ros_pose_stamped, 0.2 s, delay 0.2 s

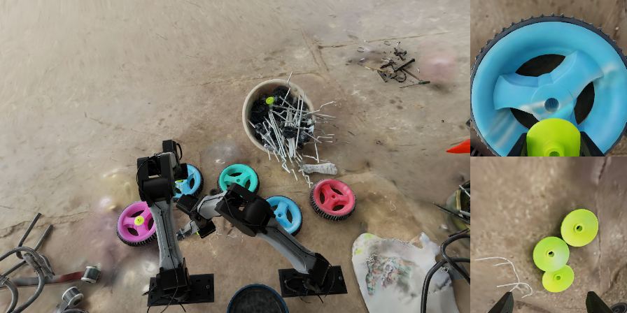R 253 166 77, 9 12 -99, 86 49 14, 62. L 484 270 107, 25 2 -97, 12 -99 1, 43. Camera -130 34 1160, 56 -2 -83, -6 -100 -1
right_pose: {position: {x: 0.2534, y: 0.1658, z: 0.0774}, orientation: {x: 0.498, y: 0.864, z: 0.076, w: 0.009}}
right_gripper: {position: 0.0618}
left_pose: {position: {x: 0.4838, y: 0.2701, z: 0.1070}, orientation: {x: -0.990, y: -0.059, z: -0.125, w: 0.001}}
left_gripper: {position: 0.0427}

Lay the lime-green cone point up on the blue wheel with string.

right_pose: {position: {x: 0.2524, y: 0.1642, z: 0.0763}, orientation: {x: 0.498, y: 0.864, z: 0.073, w: 0.009}}
right_gripper: {position: 0.0612}
left_pose: {position: {x: 0.4900, y: 0.2698, z: 0.0797}, orientation: {x: -0.996, y: -0.060, z: -0.070, w: -0.005}}
left_gripper: {position: 0.0377}
